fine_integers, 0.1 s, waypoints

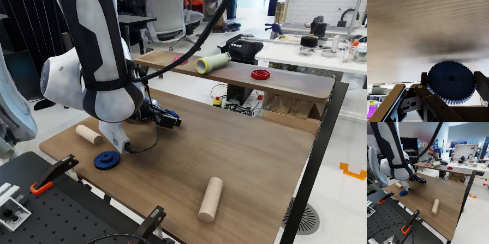R 623 77 30, 77 -20 -60, 24 97 -1, 62. Camera 185 -321 401, 65 53 -55, 61 -79 -4
62311,7697,3018,2664,22069,-1417,6217

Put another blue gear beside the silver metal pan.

62045,7610,3233,2751,21874,-1457,2265
